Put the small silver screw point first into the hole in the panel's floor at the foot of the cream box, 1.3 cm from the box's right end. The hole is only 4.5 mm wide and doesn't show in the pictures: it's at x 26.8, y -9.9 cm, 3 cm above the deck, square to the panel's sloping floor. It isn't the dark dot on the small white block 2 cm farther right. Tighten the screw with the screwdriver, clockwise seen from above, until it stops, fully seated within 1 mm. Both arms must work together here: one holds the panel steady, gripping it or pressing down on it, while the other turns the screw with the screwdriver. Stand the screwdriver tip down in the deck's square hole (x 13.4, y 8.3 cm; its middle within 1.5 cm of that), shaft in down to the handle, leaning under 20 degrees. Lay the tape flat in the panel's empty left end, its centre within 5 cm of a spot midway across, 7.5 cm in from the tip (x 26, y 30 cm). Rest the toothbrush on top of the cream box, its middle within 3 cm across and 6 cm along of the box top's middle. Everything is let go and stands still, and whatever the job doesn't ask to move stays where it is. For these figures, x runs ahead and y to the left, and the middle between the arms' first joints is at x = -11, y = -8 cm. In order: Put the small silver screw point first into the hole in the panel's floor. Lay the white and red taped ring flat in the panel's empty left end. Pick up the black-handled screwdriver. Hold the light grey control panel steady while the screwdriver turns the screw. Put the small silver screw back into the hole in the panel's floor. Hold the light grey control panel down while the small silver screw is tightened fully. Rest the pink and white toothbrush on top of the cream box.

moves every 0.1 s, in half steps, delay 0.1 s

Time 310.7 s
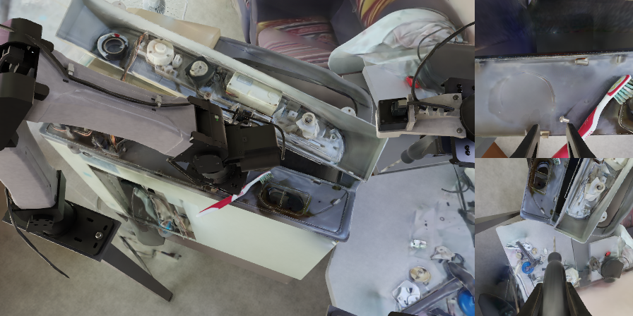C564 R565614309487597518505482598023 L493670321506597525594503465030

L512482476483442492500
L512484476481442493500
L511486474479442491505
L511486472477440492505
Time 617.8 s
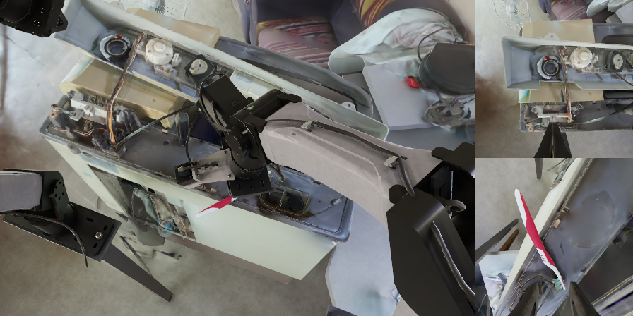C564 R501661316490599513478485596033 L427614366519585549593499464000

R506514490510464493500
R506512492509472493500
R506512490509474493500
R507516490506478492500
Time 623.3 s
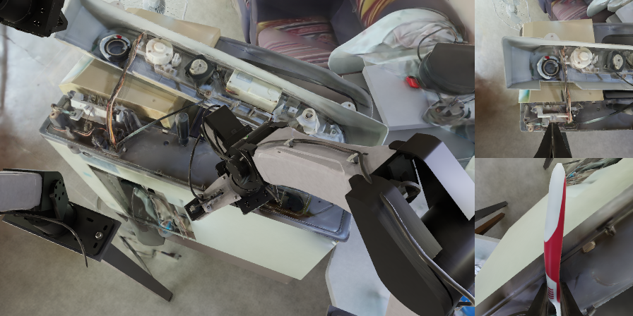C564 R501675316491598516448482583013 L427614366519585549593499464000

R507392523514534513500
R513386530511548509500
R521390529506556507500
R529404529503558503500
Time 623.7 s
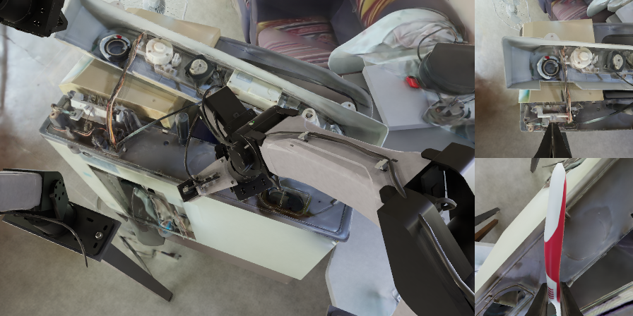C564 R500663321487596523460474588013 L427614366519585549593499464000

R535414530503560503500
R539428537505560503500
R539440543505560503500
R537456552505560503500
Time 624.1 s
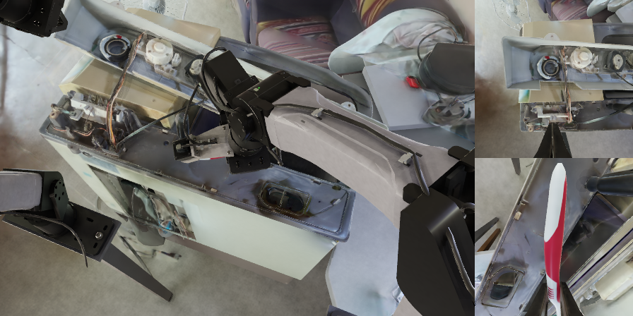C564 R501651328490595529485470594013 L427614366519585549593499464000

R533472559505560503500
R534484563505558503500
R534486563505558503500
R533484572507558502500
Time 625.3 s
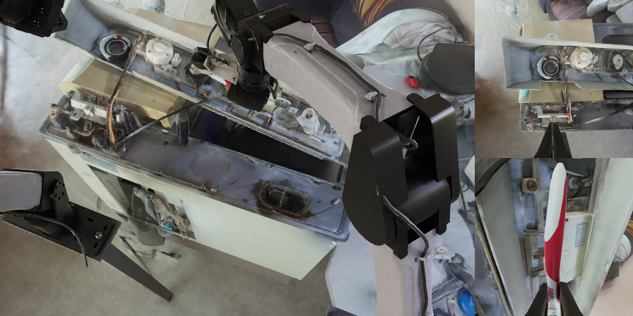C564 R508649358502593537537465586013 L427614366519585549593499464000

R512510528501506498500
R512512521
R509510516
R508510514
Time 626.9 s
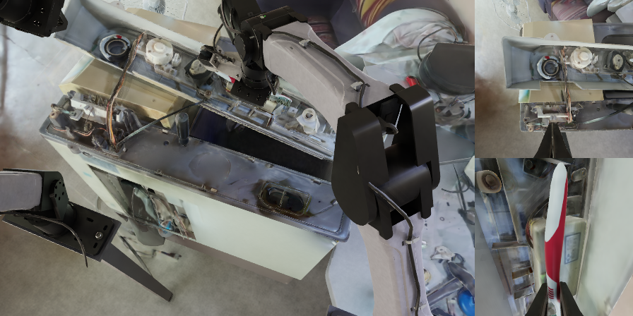C564 R510656365504593536540465585013 L427614366519585549593499464000

R505504503
R506506500
R506504498
R504502499
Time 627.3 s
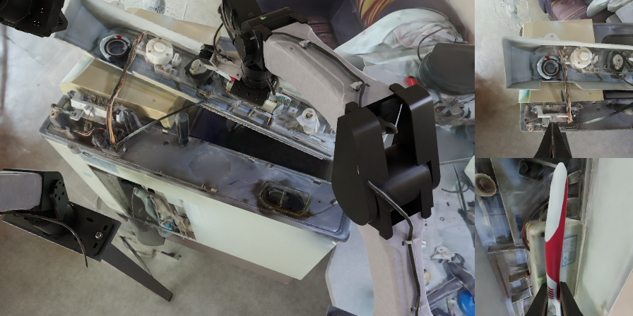C564 R510656365504593538540464584013 L427614366519585549593499464000

hold
hold
hold
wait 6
R501502498499500498514
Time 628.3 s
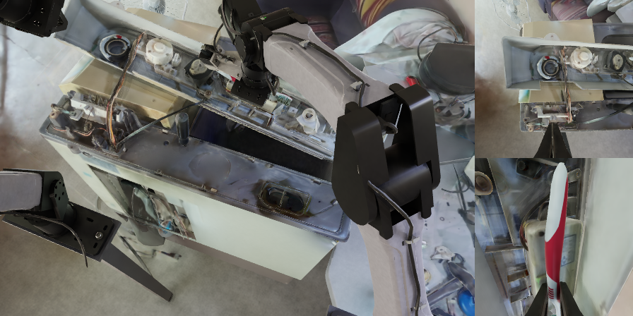C564 R511656366504592538540464584013 L427614366519585549593499464000

R501502498499500498511
R500502494498498501507
R497506490494498502500
R497506490494498502500
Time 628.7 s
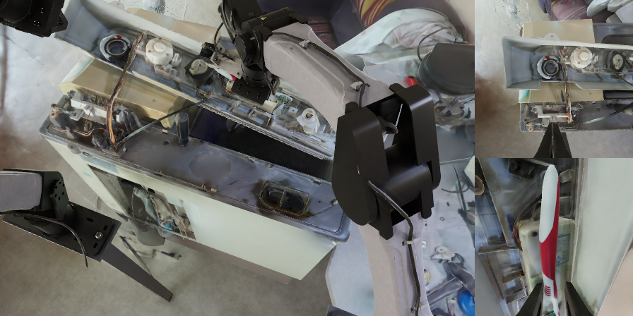C564 R511656367505592540540462583024 L427614366519585549593499464000

R497506490494498502500
R496492485497498503500
R495478481499496504500
R497458468
R501436458
R507408442
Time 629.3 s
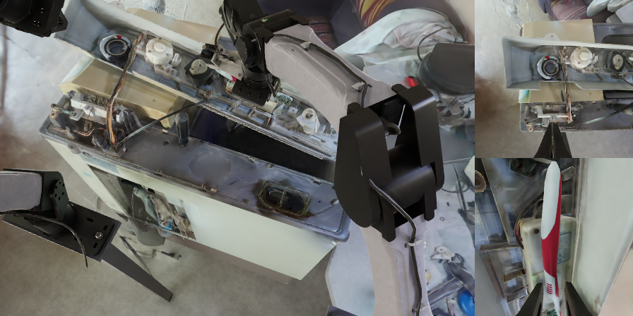C564 R512656365505592540540462583024 L427614366519585549593499464000

R513380434499500504500
R528366423503510510500
R541368416504518513500
R554394412504528515500
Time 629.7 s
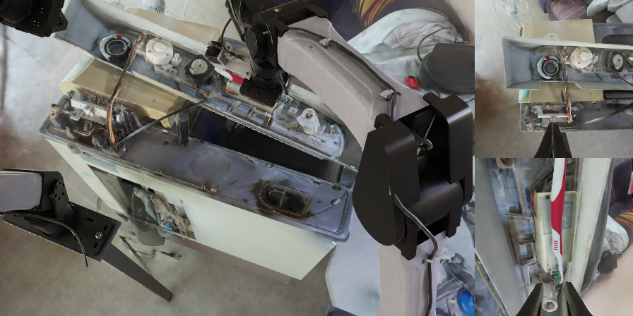C564 R515647359506593537541463584024 L427614366519585549593499464000

R558418417505534517500
R553440437504534515500
R555446443505536517500
R555444443507538519500
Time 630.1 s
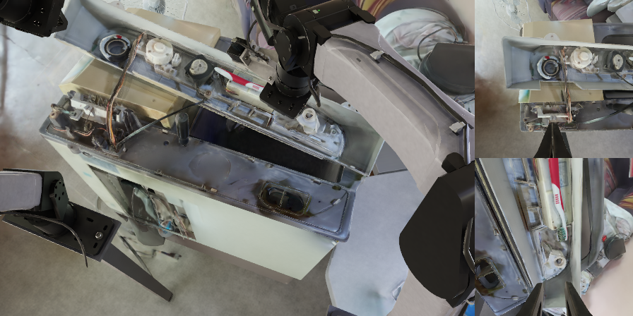C564 R525636345508593537554465577024 L427614366519585549593499464000

R549444447509534518500
R549436447512536520500
R551436444512538520500
R546446448509534518500
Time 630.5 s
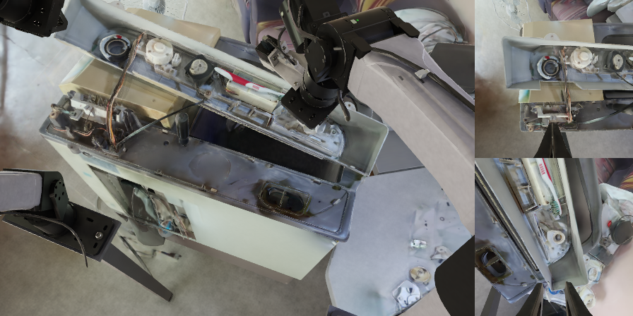C564 R534632338509592537568467565024 L427614366519585549593499464000

R551448444507534519500
R547450445507532519500
R544454444507532519500
R525458458506522515500
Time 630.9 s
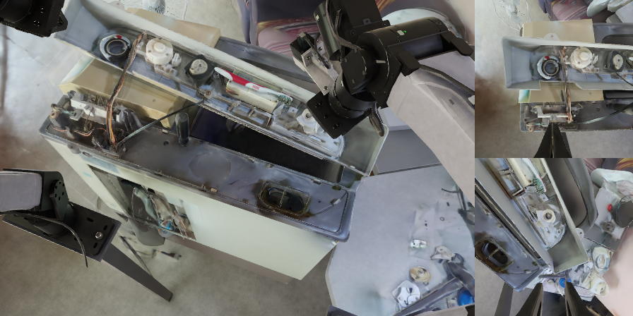C564 R542628332511592538578469554024 L427614366519585549593499464000

R518462462506518515500
R516468467504516513500
R519468465504516513500
R516466467506514513500
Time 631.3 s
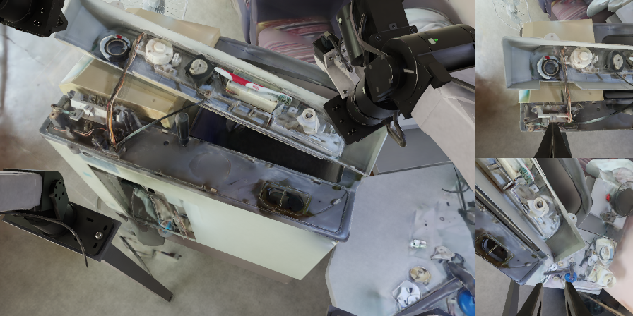C564 R548625327512592538585471544024 L427614366519585549593499464000

R510468468506512513500
R506470471506510513500
R505472474506510513500
R505472474506510513500
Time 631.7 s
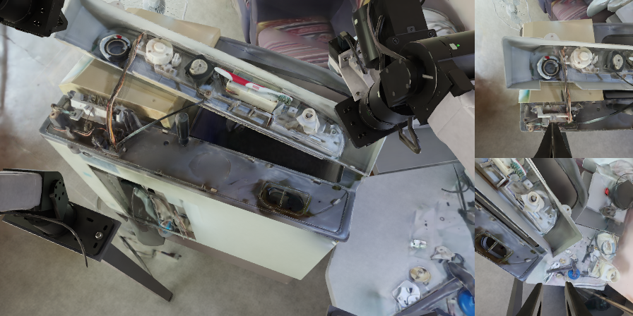C564 R550624325513592538588472539024 L427614366519585549593499464000

R505470474506510513500
R502472479505506511500
R497474482505504509500
R494476485505502509500
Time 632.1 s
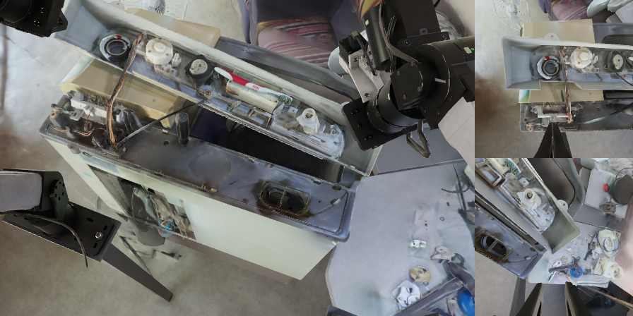C564 R552623323513592538590473535024 L427614366519585549593499464000

R494476485505502509500
R492476486505502509500
R492476488507502509500
R493478490507500509500
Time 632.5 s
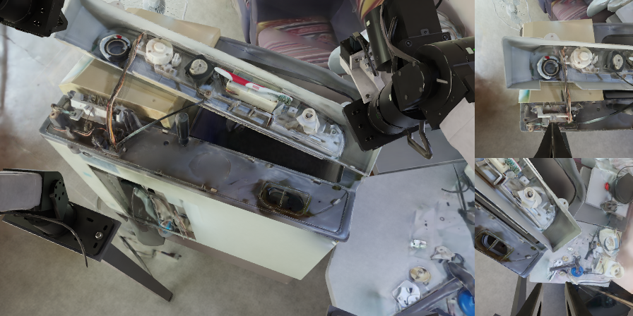C564 R552622322512592537590474534024 L427614366519585549593499464000

R494482493505500505500
R496490499
R499498502
R497498505
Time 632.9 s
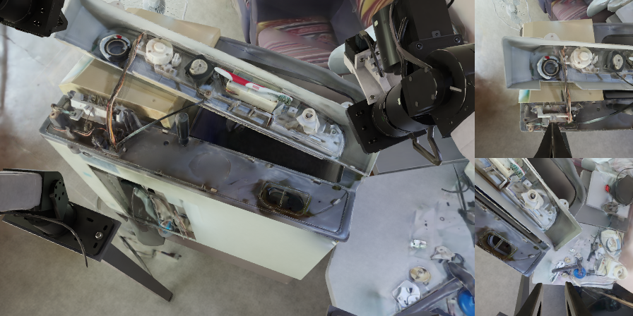C564 R552620320510591539591476533024 L427614366519585549593499464000

R497498505
R499498504
R499498504
R499498504
R499498504
R499498504
R499498504
R499498504
R499498504
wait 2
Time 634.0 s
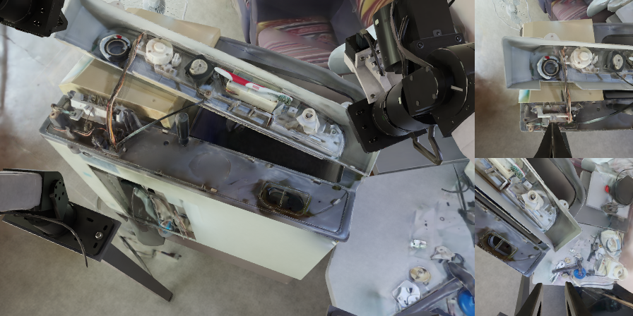C564 R552620321510591540591476533024 L427614366519585549593499464000

hold
hold
hold
hold
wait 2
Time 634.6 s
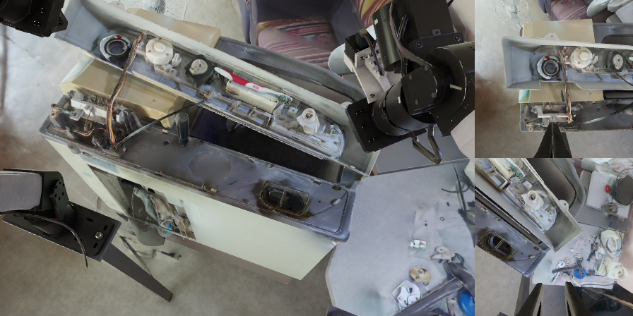C564 R552620321510591539591476533024 L427614366519585549593499464000

hold
hold
hold
hold
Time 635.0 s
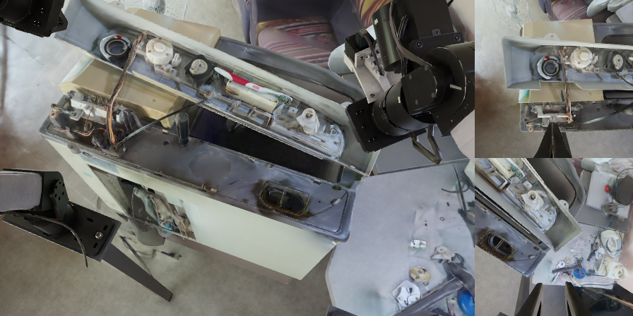C564 R552620321510591539591476533024 L427614366519585549593499464000

hold
hold
hold
hold
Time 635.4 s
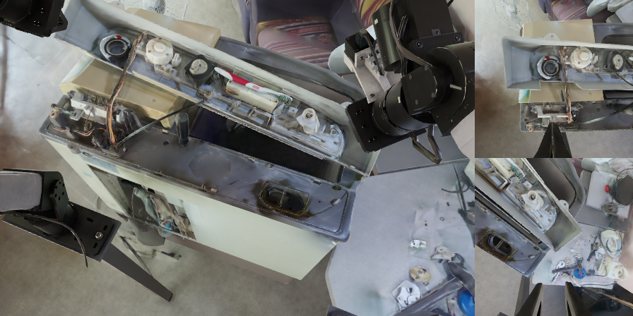C564 R552620321510591539591476533024 L427614366519585549593499464000

done
